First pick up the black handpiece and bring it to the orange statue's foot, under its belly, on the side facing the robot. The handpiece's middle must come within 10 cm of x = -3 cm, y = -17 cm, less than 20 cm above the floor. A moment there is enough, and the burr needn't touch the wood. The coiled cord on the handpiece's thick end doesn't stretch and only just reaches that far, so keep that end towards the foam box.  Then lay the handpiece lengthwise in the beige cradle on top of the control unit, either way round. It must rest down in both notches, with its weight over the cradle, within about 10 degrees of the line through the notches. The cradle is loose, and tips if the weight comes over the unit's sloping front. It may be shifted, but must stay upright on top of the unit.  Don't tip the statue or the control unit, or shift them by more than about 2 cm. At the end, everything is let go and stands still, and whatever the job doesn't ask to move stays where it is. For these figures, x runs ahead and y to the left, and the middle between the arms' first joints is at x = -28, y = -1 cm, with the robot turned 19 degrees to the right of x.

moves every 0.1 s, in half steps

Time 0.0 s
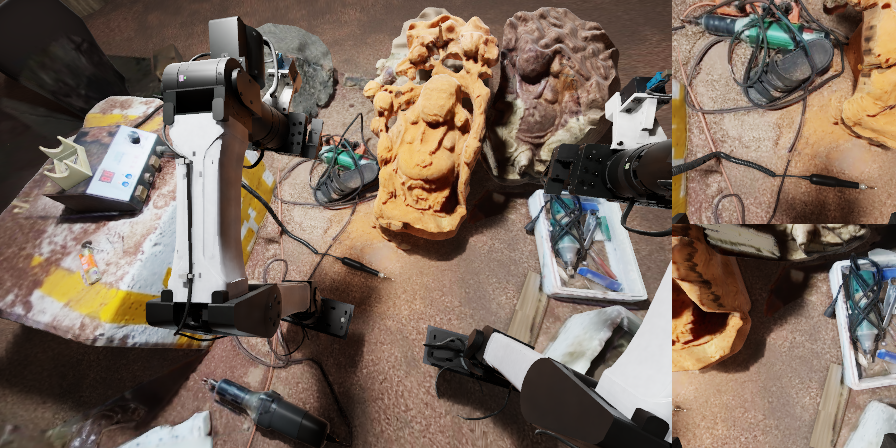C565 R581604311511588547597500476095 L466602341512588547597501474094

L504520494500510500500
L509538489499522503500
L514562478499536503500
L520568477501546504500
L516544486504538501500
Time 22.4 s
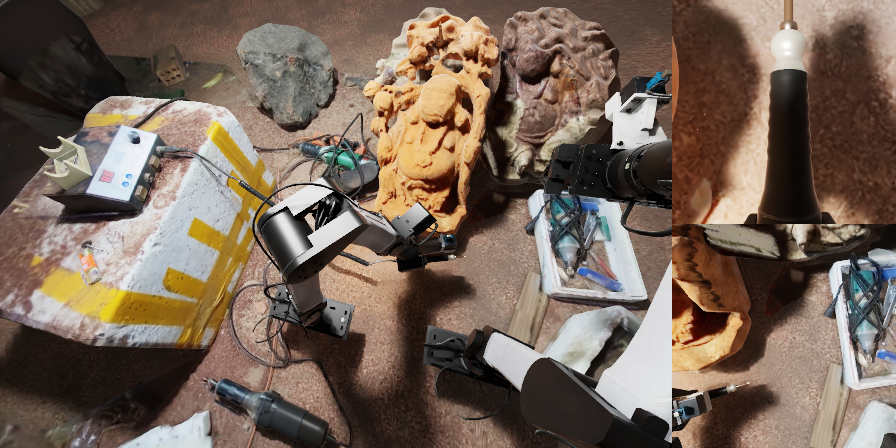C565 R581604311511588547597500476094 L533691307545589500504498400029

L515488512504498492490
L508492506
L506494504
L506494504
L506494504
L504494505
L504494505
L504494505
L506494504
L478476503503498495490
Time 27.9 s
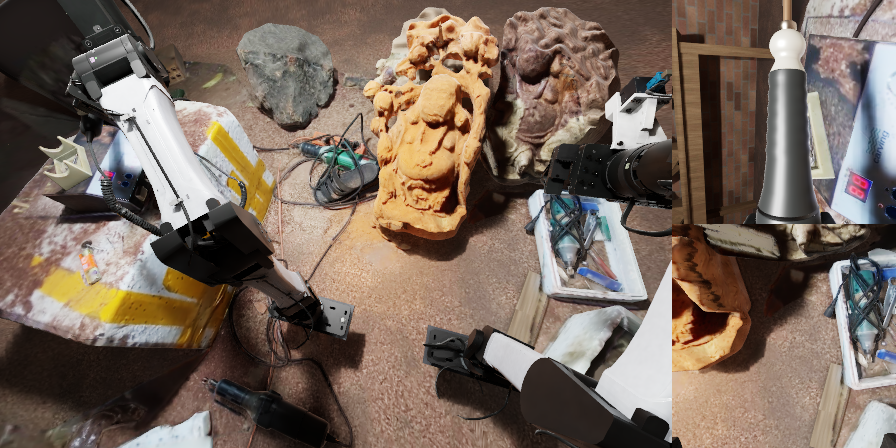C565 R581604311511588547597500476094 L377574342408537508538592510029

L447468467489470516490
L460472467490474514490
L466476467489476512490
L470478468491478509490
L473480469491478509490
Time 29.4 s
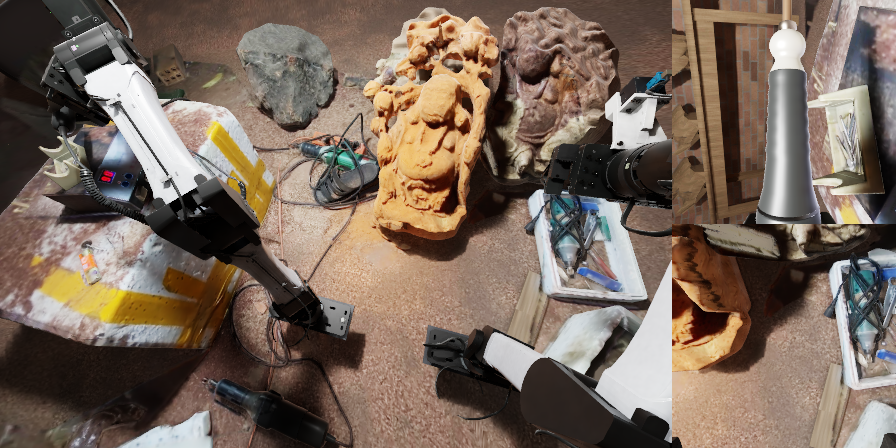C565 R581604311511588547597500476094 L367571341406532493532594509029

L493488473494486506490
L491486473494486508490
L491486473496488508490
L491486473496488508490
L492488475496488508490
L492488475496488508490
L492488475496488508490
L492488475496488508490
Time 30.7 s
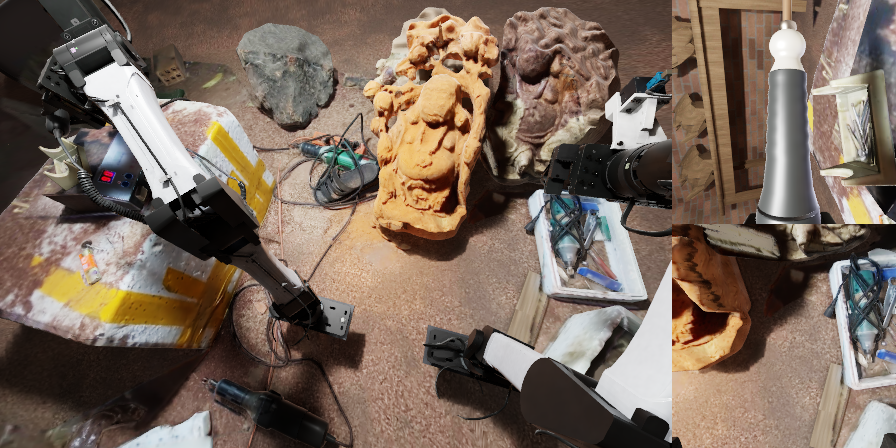C565 R581604311511588547597500476094 L366571339405530488529595508029

L502492493
L501494496
L501494496
L501494496
L501494496
L501494496
L487500494502500499490
L472506491505500496490
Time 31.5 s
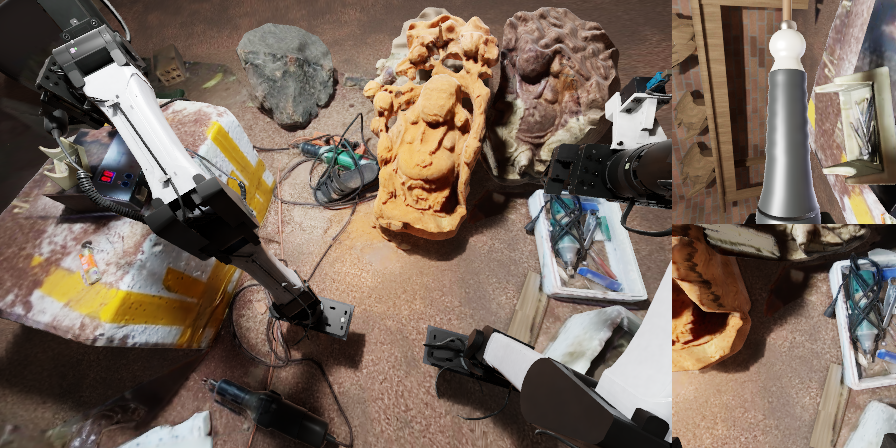C565 R581604311511588547597500476094 L366570338405529487528596508029

L454514490506500494490
L446522497508502491490
L437530508509504489490
L433534514510508486490
L432536512510508486490
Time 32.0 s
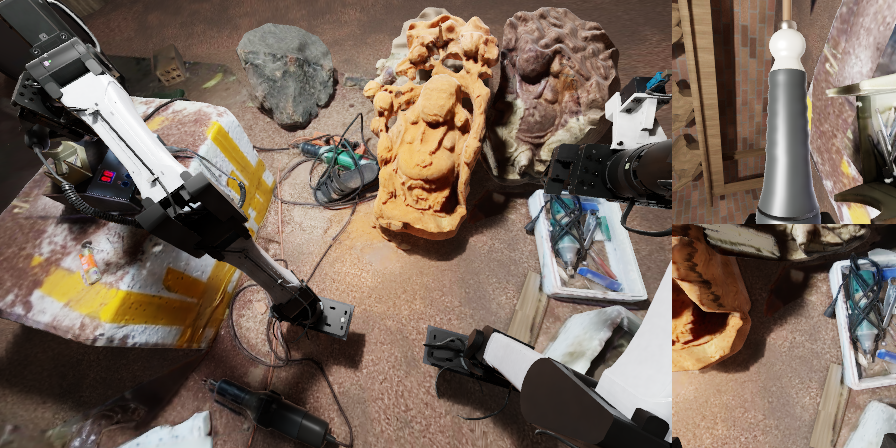C565 R581604311511588547597500476094 L353574334407533484531594513029

L435538509510508486490
L451546510511508484490
L465552514511508482490
L482544516509508484490
L493542517512508485490
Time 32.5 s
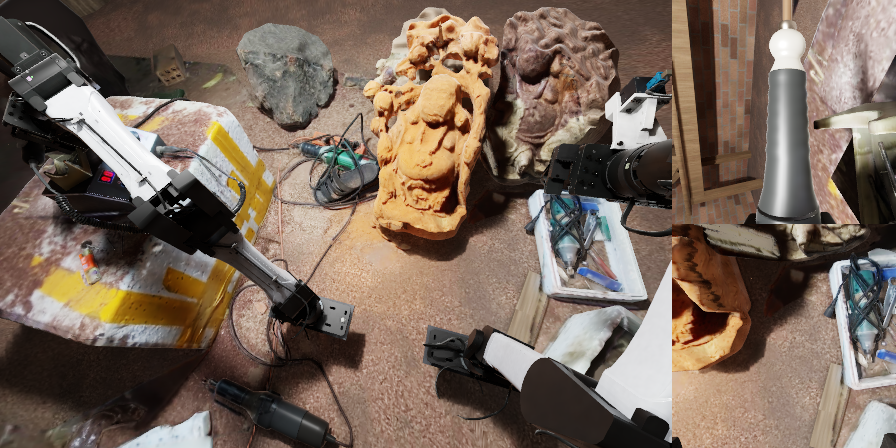C565 R581604311511588547597500476094 L344580333410540485537591517029

L499540515513506487490
L500540513513504487490
L501536510511504488490
L505526509512504492490
L504526507511504490490
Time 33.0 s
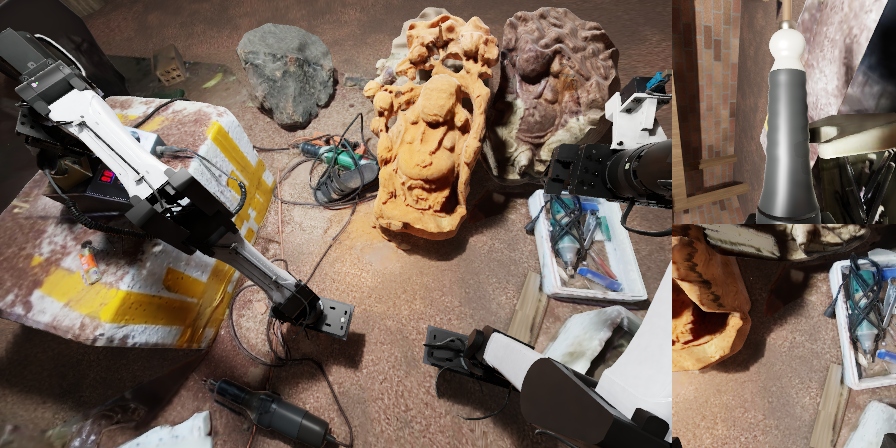C565 R581604311511588547597500476094 L343587334412545487543588520029

L506520506510504492490
L508518504510504492490
L507524502509502491490
L507522502508502491490
L506520500505502490490
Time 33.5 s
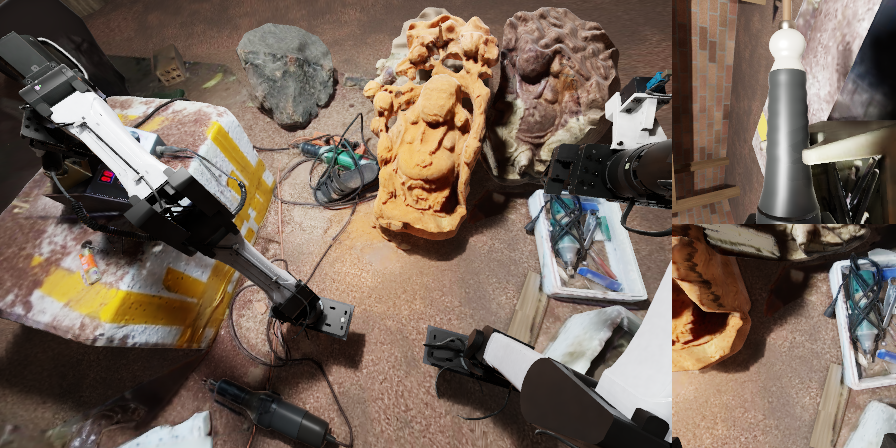C565 R581604311511588547597500476094 L343588335412546489543587523029

L506520500503504491490
L506520500503504491490
L506520500503504491490
L506518500503504491490
L506518500503504491490
L506518500503504491490
L506518500503504491490
L506518500503504491490
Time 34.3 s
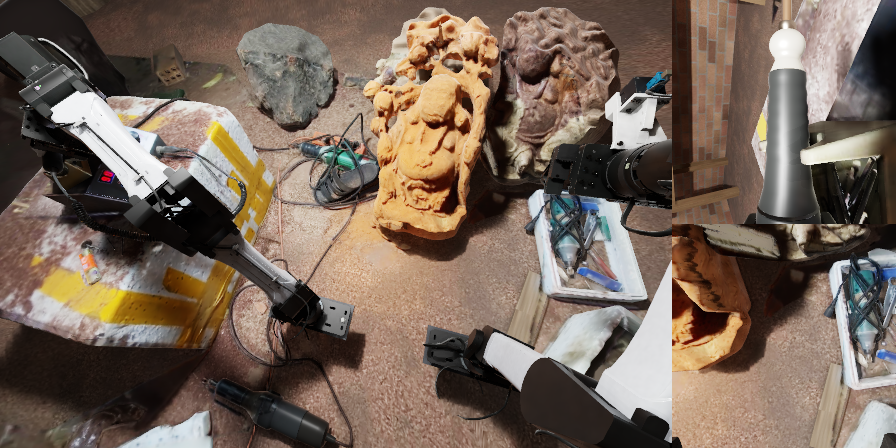C565 R581604311511588547597500476094 L344588335412547489543587523029

L506518500503504491490
L506518500501502491490
L504518501499502492490
L504518501498500494490
L504518501498502494490
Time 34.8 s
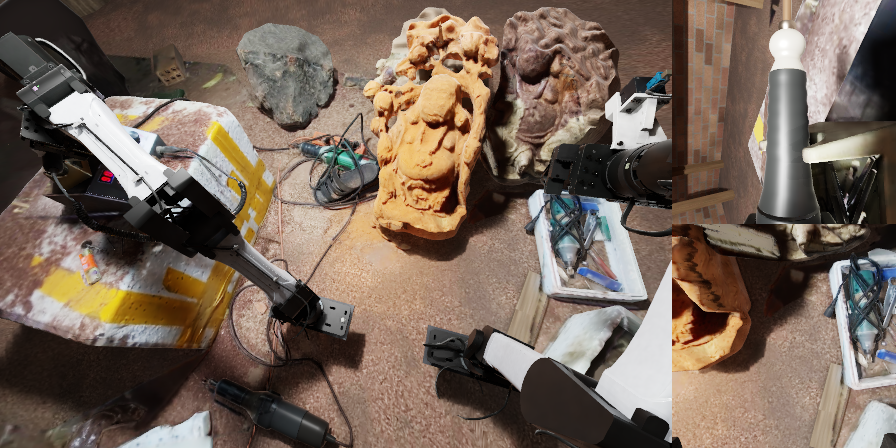C565 R581604311511588547597500476094 L344588335412547491544586525029

L504518499497502492490
L504518499497502492490
L504518499496500493490
L504518501496500493490
L504518499496500493490
L504518499496500493490
L504518499496500493490
L504518499496500493490
L504518501496500493490
L504516499496500493490
L502516499496500493490
L502516499496500493516
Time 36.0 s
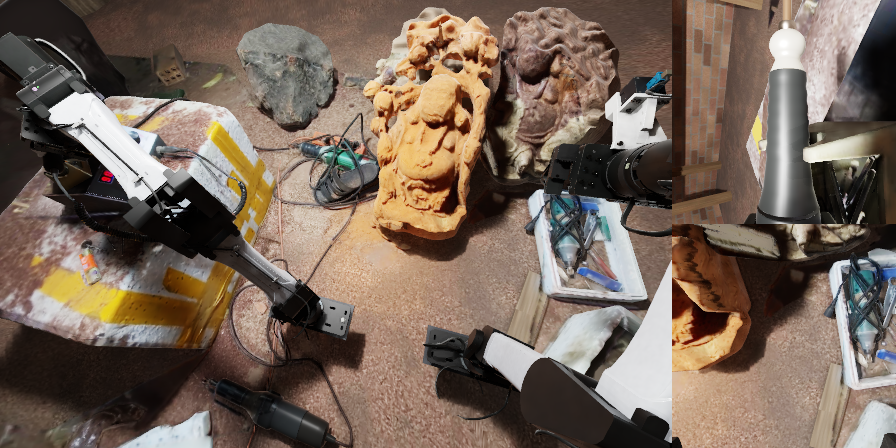C565 R581604311511588547597500476094 L344588334413548492545586526029

L502516499496500495516
L502516499494500496515
L500512506
L501508508
L501506508
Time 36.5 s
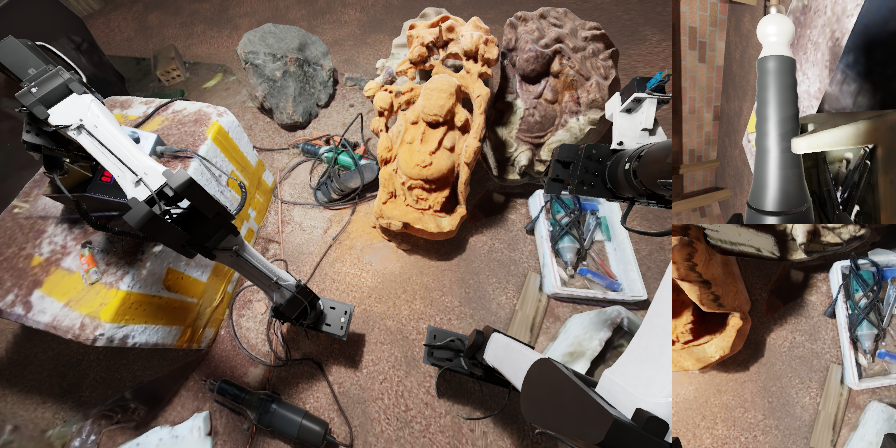C565 R581604311511588547597500476094 L344589333414550490546585525044

L509500509
L518492511
L535478511495502504500
L554462511493500504500
L578442512492500509510
L597424512492500513510
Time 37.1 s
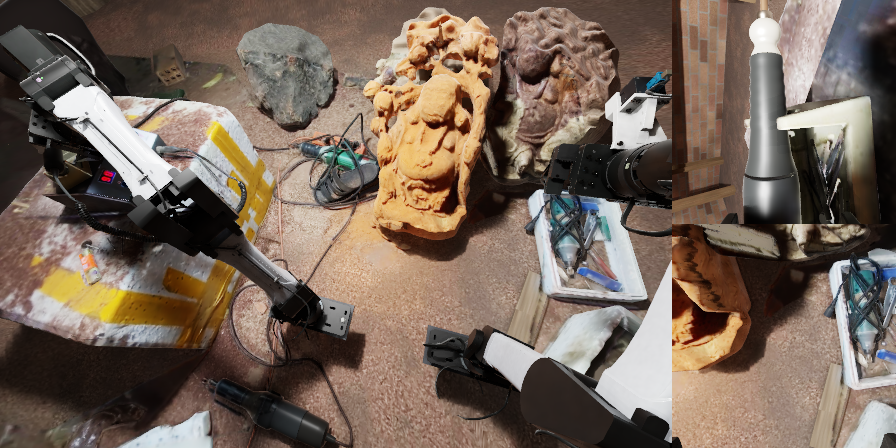C565 R581604311511588547597500476094 L351587335414549489546586521051

L600420509492500515513
L591420501493498517509
L570436496492496515509
L554452492492494513505
L534470493494494508500
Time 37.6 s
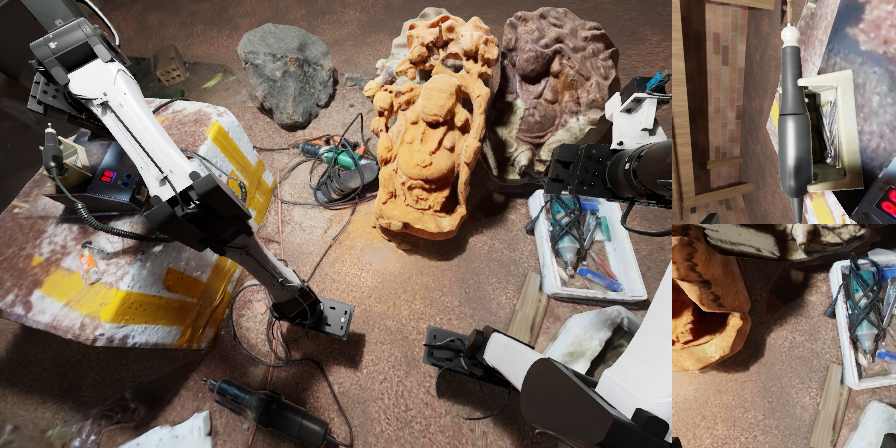C565 R581604311511588547597500476094 L365576337410543489541590518066

L522478495496496508500
L511484496497498505500
L509490501
L509492503
L508490504
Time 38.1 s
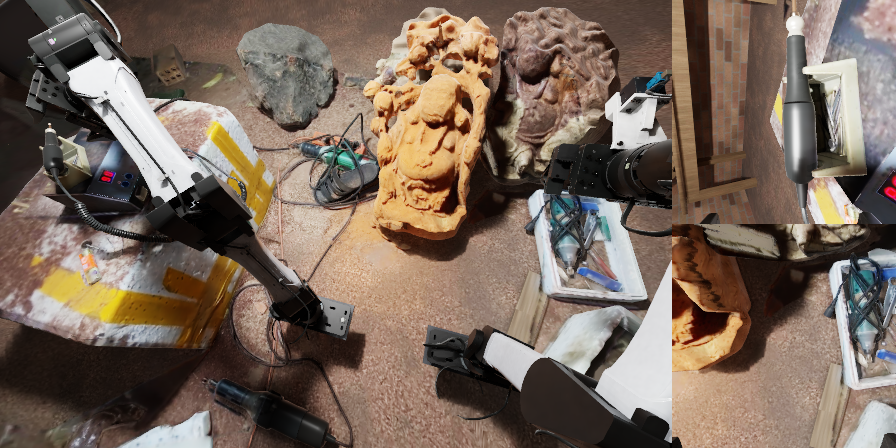C565 R581604311511588547597500476094 L366575336410542487540590517066

L508490506
L508488506
L508488506
L508488506
L506488506
L506488506
L506488506
L506488506
L506488506
L506488506
L506488506
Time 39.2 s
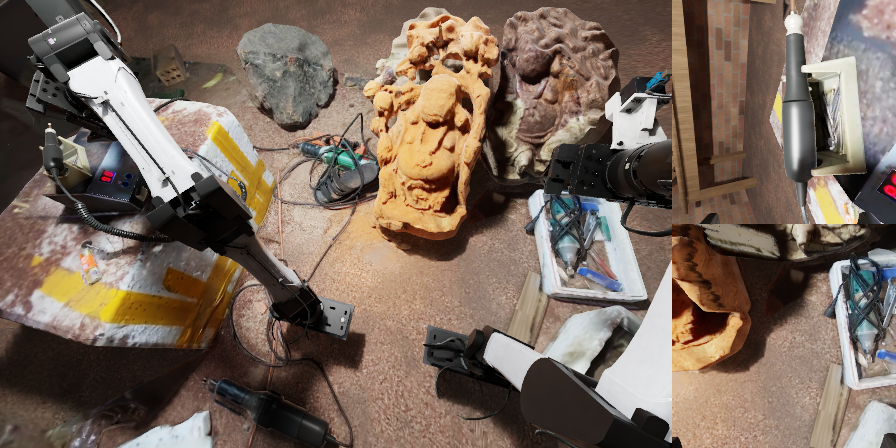C565 R581604311511588547597500476094 L366575336410542487540590517066

L506488506
L506488506
L504490505
L501492504
L501496502
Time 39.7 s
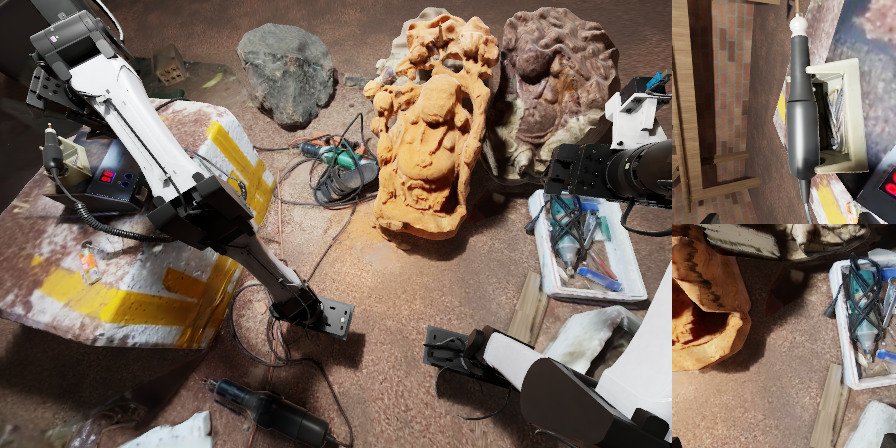C565 R581604311511588547597500476094 L367574336410541487539591517066

hold
hold
hold
hold
hold
